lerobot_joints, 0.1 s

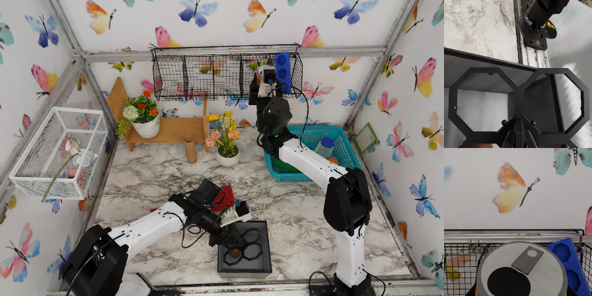R joints 32 119 104 37 29 -12, 566 -85 421, 95 -4 31, -4 -100 0, 53. L joints -41 82 50 -33 54 28, 136 12 135, -33 -76 -55, -90 7 44, 7. Camera -132 63 886, 65 -1 -76, -2 -100 -1
{"right_j1.pos": 32.1, "right_j2.pos": 118.8, "right_j3.pos": 104.2, "right_j4.pos": 36.5, "right_j5.pos": 29.4, "right_j6.pos": -12.1, "right_grip.pos": 58, "left_j1.pos": -41.0, "left_j2.pos": 82.2, "left_j3.pos": 49.8, "left_j4.pos": -32.6, "left_j5.pos": 53.7, "left_j6.pos": 28.1, "left_grip.pos": 8}

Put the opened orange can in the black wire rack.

{"right_j1.pos": 32.3, "right_j2.pos": 119.3, "right_j3.pos": 105.3, "right_j4.pos": 35.9, "right_j5.pos": 28.1, "right_j6.pos": -12.1, "right_grip.pos": 13, "left_j1.pos": -40.9, "left_j2.pos": 83.0, "left_j3.pos": 50.1, "left_j4.pos": -32.6, "left_j5.pos": 53.7, "left_j6.pos": 28.3, "left_grip.pos": 0}
